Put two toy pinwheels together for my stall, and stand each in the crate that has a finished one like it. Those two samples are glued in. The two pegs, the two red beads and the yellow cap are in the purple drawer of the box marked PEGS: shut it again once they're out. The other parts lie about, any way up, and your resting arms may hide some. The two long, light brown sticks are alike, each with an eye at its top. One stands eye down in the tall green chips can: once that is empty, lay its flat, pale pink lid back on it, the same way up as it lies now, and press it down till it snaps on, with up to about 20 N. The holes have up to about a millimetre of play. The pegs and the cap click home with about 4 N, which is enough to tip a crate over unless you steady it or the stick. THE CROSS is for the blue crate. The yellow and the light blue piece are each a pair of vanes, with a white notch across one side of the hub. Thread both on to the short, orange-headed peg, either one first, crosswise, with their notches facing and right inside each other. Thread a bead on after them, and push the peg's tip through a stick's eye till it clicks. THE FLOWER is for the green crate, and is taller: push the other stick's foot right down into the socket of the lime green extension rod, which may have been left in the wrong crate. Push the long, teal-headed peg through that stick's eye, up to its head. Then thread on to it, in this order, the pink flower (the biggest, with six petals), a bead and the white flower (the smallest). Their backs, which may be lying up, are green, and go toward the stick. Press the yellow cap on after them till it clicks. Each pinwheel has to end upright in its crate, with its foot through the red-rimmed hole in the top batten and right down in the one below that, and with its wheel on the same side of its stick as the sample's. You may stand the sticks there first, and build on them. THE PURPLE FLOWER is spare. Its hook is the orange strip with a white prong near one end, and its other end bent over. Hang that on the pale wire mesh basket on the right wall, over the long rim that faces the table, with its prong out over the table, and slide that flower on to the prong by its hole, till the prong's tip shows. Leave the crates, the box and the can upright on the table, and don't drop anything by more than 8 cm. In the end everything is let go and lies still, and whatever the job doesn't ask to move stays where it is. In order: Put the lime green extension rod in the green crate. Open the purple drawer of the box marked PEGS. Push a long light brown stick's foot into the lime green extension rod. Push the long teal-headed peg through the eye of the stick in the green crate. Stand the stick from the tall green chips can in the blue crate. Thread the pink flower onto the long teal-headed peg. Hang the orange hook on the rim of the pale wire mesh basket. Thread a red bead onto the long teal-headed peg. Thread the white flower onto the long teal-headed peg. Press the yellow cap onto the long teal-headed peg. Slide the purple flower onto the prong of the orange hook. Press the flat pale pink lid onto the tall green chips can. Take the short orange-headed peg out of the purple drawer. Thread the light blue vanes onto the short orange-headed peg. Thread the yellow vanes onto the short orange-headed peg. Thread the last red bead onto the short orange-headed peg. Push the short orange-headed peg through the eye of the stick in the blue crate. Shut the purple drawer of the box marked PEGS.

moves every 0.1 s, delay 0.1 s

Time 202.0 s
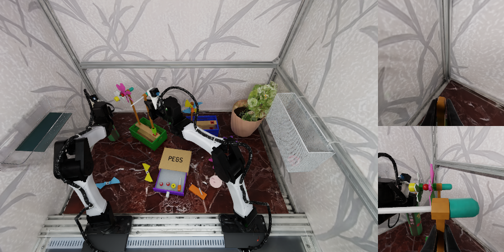C550 R447632402422499562562500578008 L372660421441522578580505559010

R500526502497501497492
R500538502495501495492
R500536502495501495492
R499548503492501492492
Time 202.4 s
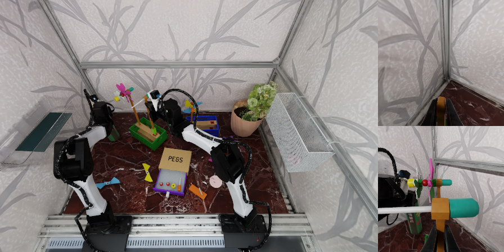C550 R447636402422501563563501578008 L372660421441522578580505559010

R498550503491501491492
R499553502490501491492
R499558502489500490492
R500562501488500489492
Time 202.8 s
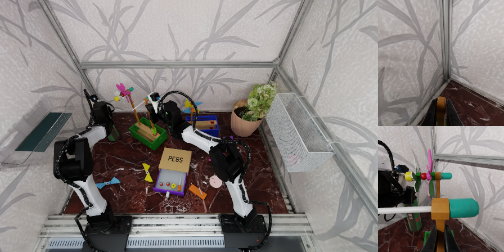C550 R447639402422501563563501578008 L372660421441522578580505559010

R500564501488500488492
R501565501487500488492
R501568500486500487492
R501571500486500486492
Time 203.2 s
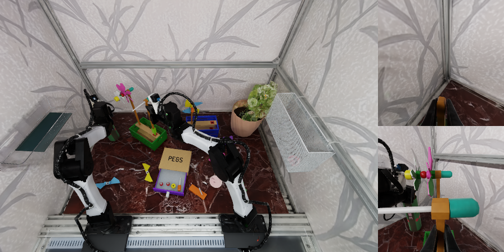C550 R447640402422501563563501578008 L372660421441522578580505559010

R501574500485500486492
R501574501485500486492
R501573501485500485492
R501574501484500485492
